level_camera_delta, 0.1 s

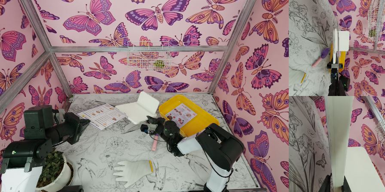R 33 693 508, -61 11 78, 34 -86 38, 12. L -219 499 345, 43 52 74, 33 -85 40, 0. Camera 852, 1 71 70, 100 -2 0

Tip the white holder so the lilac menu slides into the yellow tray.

R500503500499500499488 L498501500501500499499
